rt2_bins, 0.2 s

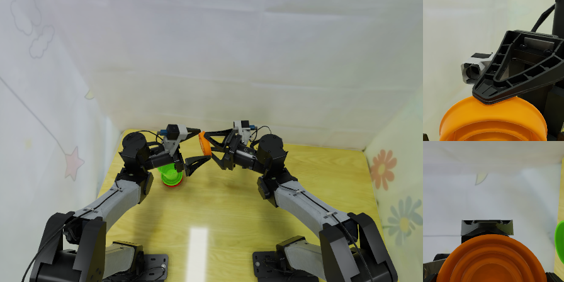R 294 0 240, 44 90 -5, -1 -5 -100, 76. L 288 20 244, 30 -96 0, -96 -30 1, 91. Camera -86 5 852, 54 -2 -84, -2 -100 1

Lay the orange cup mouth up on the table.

0 128 128 128 128 128 128 82 128 128 129 128 127 129 0
